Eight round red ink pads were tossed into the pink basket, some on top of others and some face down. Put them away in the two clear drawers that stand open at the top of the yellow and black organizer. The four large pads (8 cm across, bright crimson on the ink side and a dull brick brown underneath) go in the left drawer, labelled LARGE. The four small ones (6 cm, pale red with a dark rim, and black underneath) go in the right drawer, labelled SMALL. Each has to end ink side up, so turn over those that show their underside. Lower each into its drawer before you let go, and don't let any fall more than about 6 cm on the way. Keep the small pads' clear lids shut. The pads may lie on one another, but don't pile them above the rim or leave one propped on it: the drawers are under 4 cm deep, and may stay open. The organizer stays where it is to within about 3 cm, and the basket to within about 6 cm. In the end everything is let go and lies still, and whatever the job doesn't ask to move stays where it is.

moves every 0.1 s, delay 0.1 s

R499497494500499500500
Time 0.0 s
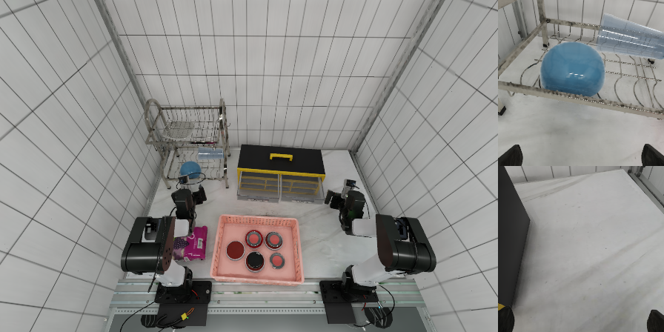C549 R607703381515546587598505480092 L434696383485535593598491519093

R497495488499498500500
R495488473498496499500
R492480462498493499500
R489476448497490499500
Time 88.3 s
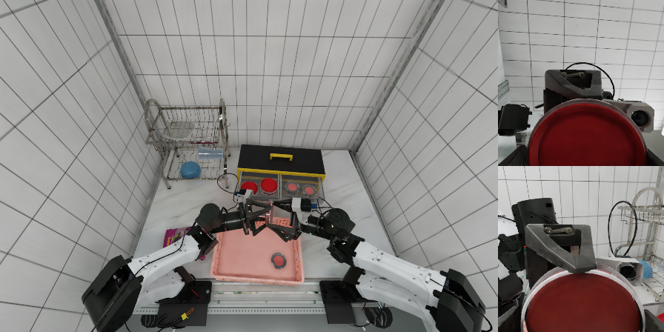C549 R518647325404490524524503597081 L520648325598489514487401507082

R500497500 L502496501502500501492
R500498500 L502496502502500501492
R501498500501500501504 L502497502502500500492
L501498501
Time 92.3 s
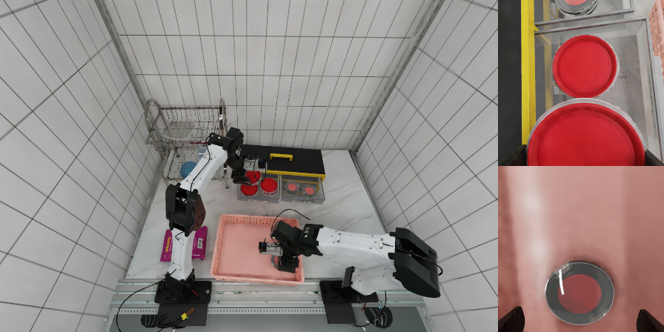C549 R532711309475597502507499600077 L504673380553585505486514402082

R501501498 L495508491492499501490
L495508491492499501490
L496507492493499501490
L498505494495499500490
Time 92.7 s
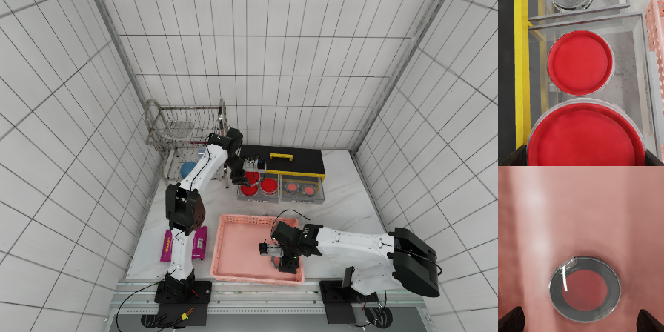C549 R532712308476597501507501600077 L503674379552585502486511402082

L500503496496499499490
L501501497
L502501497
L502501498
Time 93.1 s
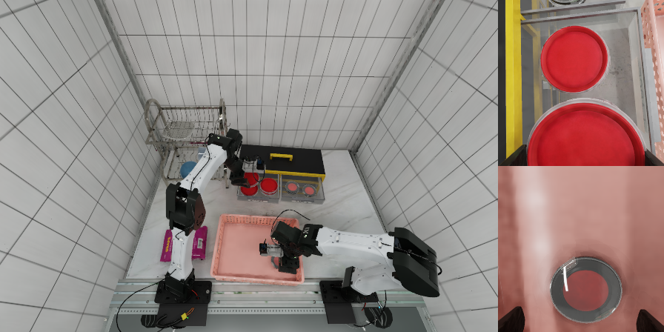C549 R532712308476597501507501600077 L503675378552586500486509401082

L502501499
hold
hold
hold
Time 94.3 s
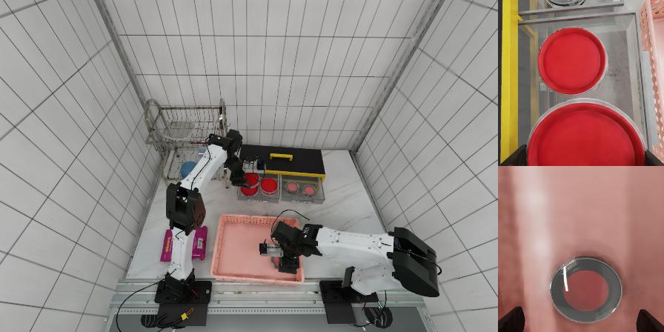C549 R532712308476597500507501600077 L503677377552586498487505401082

R498517502 L497511499498500501490
R500521500 L494515498497500502490
R502522499 L492515499497499502490
R501516500 L491513501
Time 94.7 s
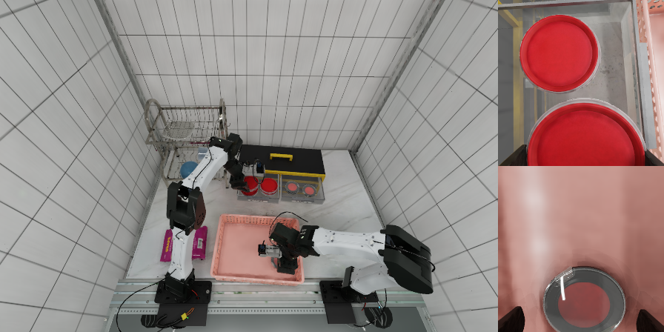C549 R532717308477597500507501600077 L502681375550586494487500401082

R499510501 L492511502499498501490
R499506501 L495506503
R501505500 L495503504501499501490
R503505498 L495501504
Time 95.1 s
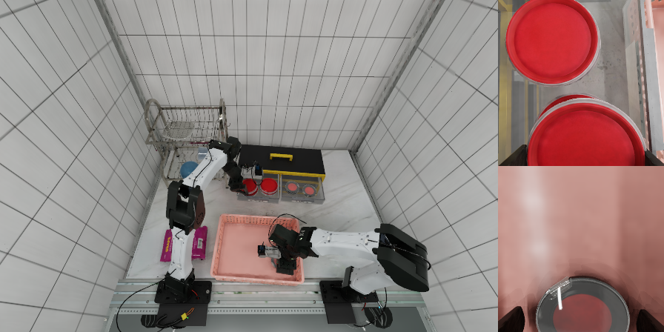C549 R530718309475597501506501600077 L501685375550586492488498401082

R504505498 L495500503
R504505498500501500476 L495500503501500501514
R503504498500501500476 L495500503501500501505
R502502499500501500487 L495500503
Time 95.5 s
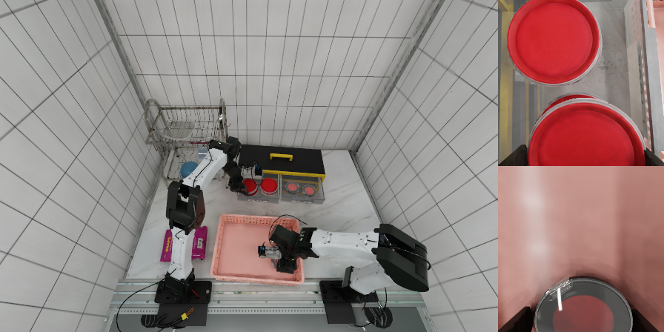C549 R531719308475597501506501600064 L501685375551586493488499401086

R502502499500501500493 L496500500
R502497500500501500493 L499497501
R502492500500500500493 L501494503502501501500
R506479506 L502485505505499500500
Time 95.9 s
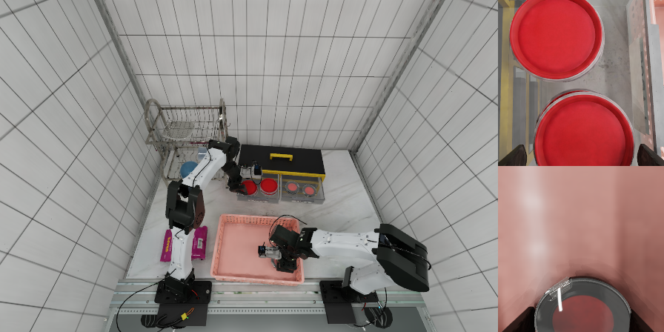C549 R531719308475597501506500600061 L500685375550586492489498401086

R508466513 L502477504508498500500
R511449527 L500471500509490501500
R513439536501500502490 L497463496510482502500
R522437542501500500490 L493460491509469503500
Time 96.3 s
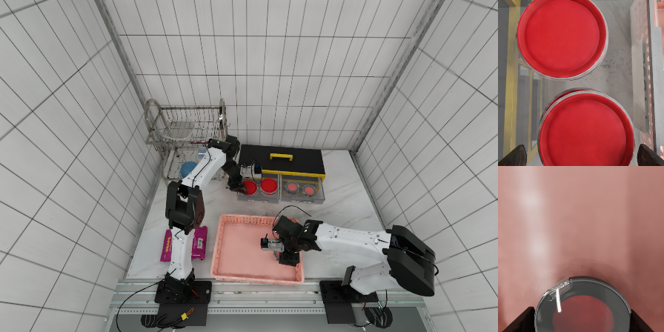C549 R534708317473596503511500599061 L499682375549587497496498400086

R530438542 L492461490507459503500
R535441541499499498490 L492467491505450500500
R536443540499499498490 L491471495504445497500
R537449539498500498490 L490475499505446494500
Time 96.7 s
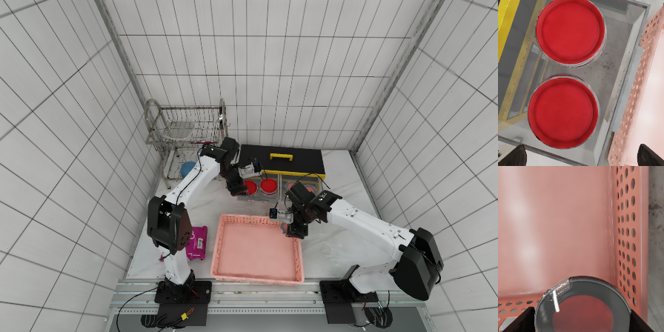C549 R542688336472596509517495598061 L496674367543589516535500406086

R537453540498500498490 L490474502506448492500
R538461543499501499490 L492477506508458491500
R539468545500501499490 L494479508508467492500
R539482547500500500490 L496482511508478494500
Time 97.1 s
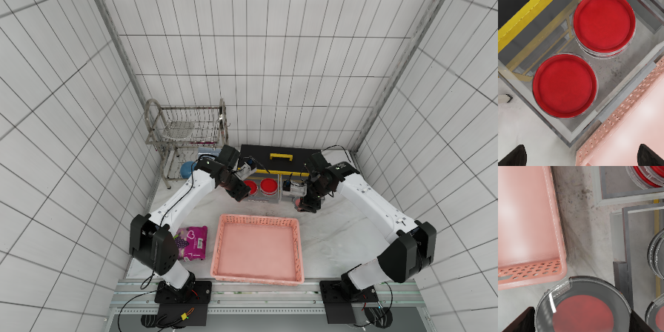C549 R555674355473595514524493597061 L494671363536588532569497428086

R538491549500500500490 L498484512508486496500
R532500542501500501490 L499485510508492497500
R524504535 L500486508508495498500
R513504520502498501490 L500486507508497498500
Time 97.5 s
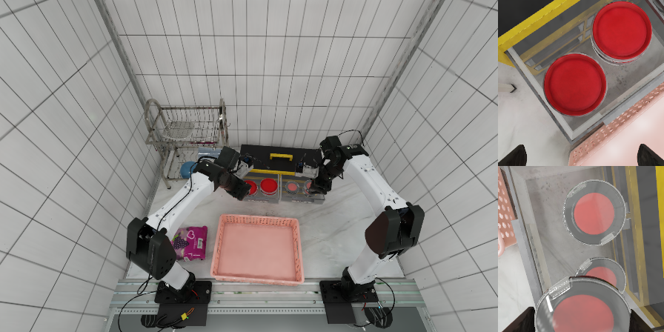C549 R567675371475596515529493595061 L493671364535587535576496435086

R505501514503498502490 L501485507509497498500
R499498507502498502490 L501486506508498498500
R498497503 L501490505505499499500
R498497502 L500496504
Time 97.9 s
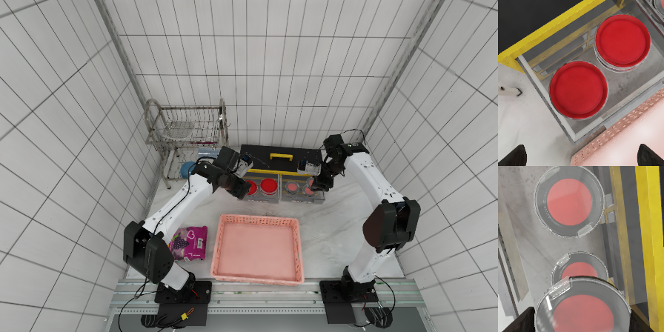C549 R569676374475595516527491596061 L493667366536584542577499436086

R499497502
R499497502
R498496501
R499496501
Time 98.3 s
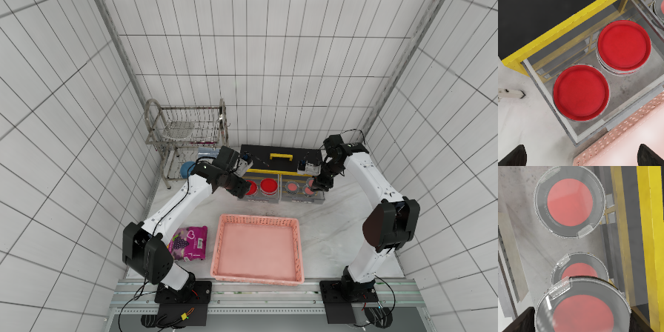C549 R569676374474595516527492596061 L493667366535584542577499437086

R499496501
R499497500
hold
hold
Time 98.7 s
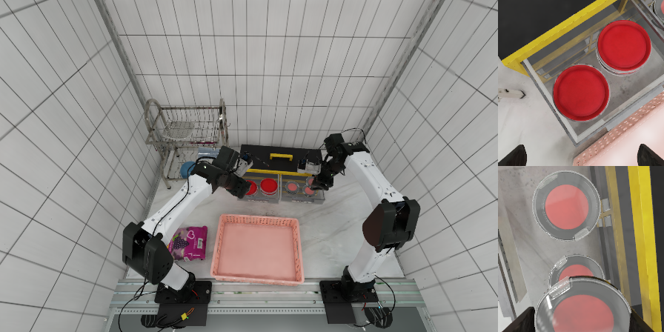C549 R568675375473595517527491596061 L493667366535584542577499437086

hold
hold
hold
hold
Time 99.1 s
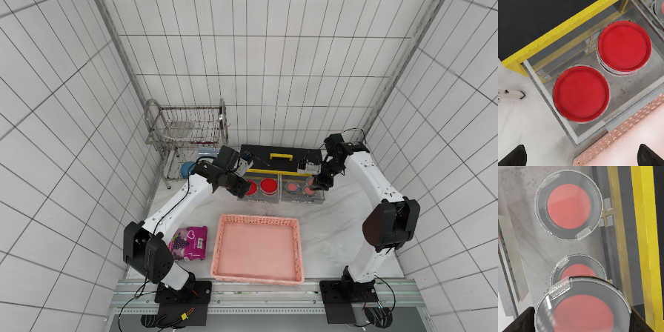C549 R568675375473595516527492596061 L494667366535584542577499437086

hold
R500503500
R499506500499500499490
R499512500497500499490
R499518499495500499490
R499523499494500499490
R499525498493500498490
R499524497493500498490
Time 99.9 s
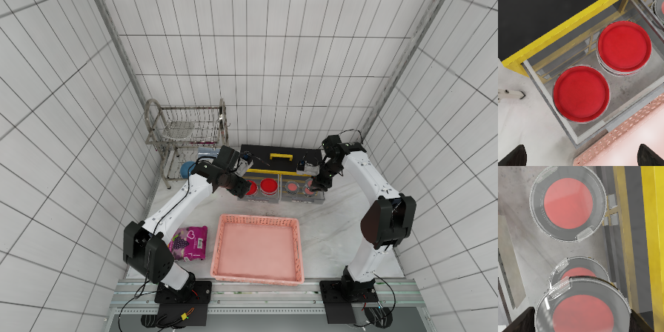C549 R568680375474596511527496596061 L493667366535584542577499437086

R500521497494500499490
R500516496496500499490
R500512496497500499490
R500508497
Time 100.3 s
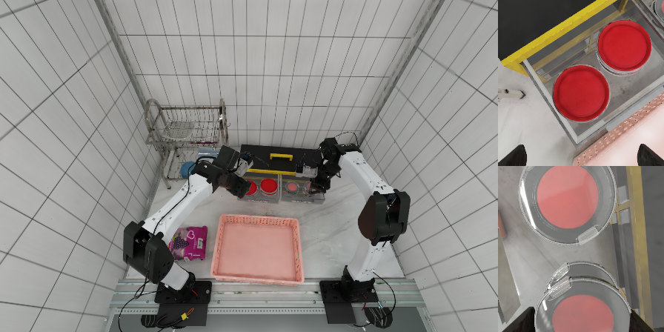C549 R568684375474596507527500596061 L493667366535584542577499436086

R500507497
R500507497498500499514
R500507497498500499509
R500507497498500499506
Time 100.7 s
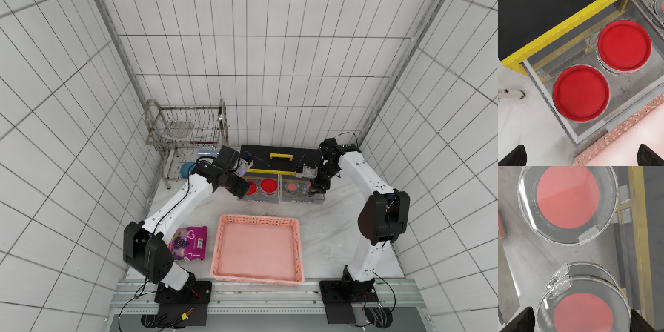C549 R568684375474596507527500596071 L493667366535584542577499436086

R500507497
R499502498500500499500
R499496500502500500500
R500485500505501501500
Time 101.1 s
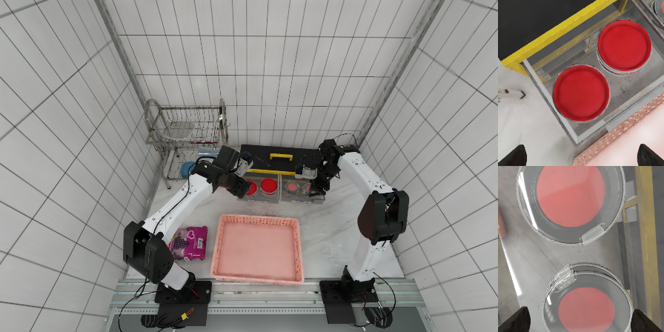C549 R568686374475597505527502596070 L493667366535584542577499436086

R501475499508503501500
R504466492512510504500
R506459486514516507500
R510458478514527512500
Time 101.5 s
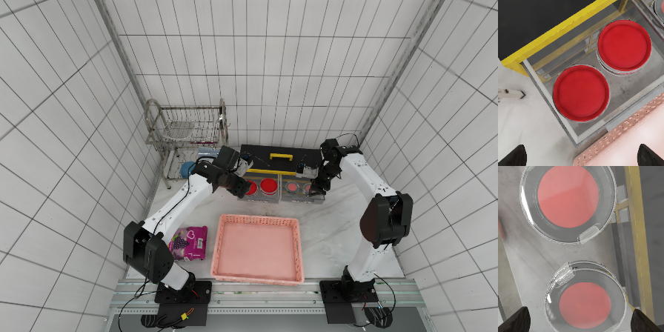C549 R569681372473596513532496595070 L493667366535584542577499436086

R512461476512534517500
R514467478510537520500
R512469481508536520500
R508473488506529518500
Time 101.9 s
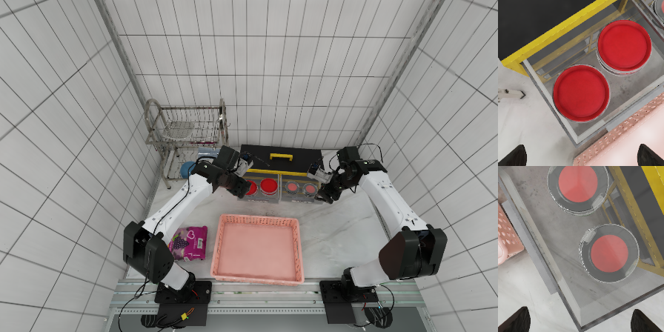C549 R574673361468590531562495578070 L493667366535584542577499436086

R506476492505522515500
R503483498504514510500
R501488500504508506500
R499490502504504504500
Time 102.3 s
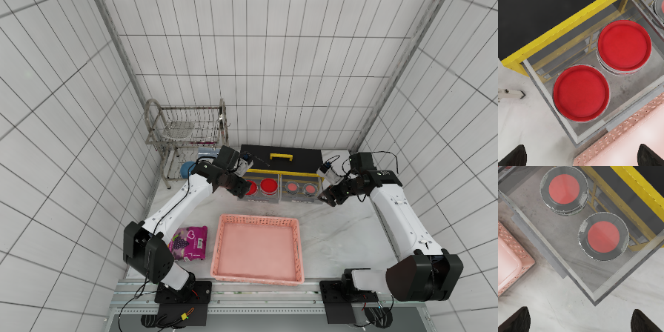C549 R575669359465586537575502567070 L493667366535584542577499436086

R500490503504503503500
R500489503505502502500
R501489503505502502500
R501490503504501501500
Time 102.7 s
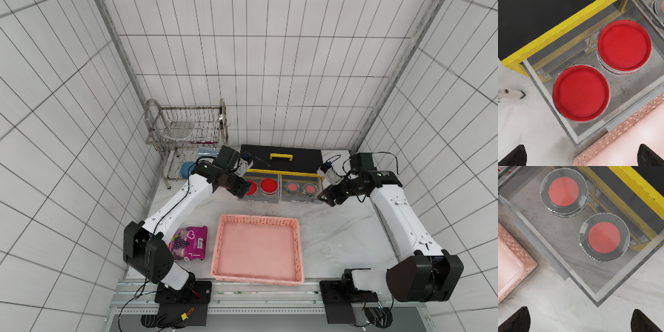C549 R575668359464585539576502565070 L493667366535584542577499436086

R501494502503501501500
R500497502
R500498501
hold
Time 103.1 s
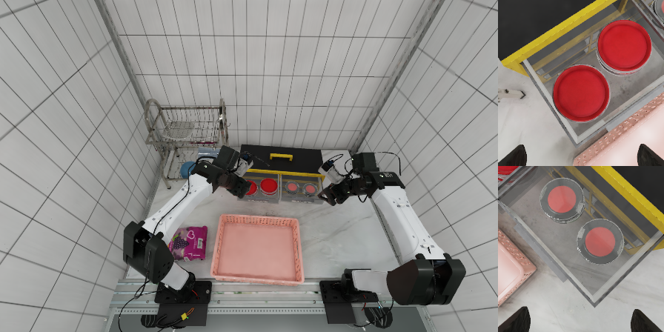C549 R575667359464583541576501565070 L493667366535584542577499436086

hold
hold
hold
hold
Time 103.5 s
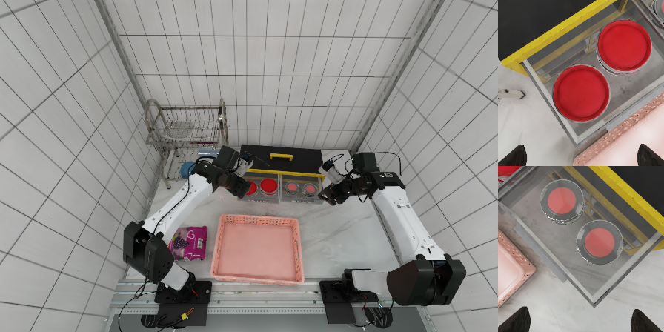C549 R575667359464583541576501565070 L493667366535584542577499436086

hold
hold
hold
hold
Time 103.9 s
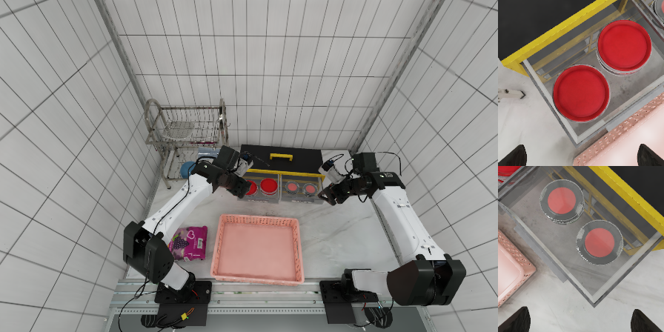C549 R575667359464583541576501565070 L493667366535584542577499436086

hold
hold
hold
hold
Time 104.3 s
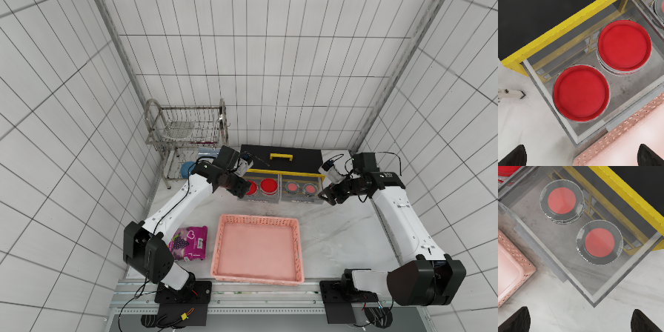C549 R575667359464583542576501565070 L493667366535584542577499436086

done
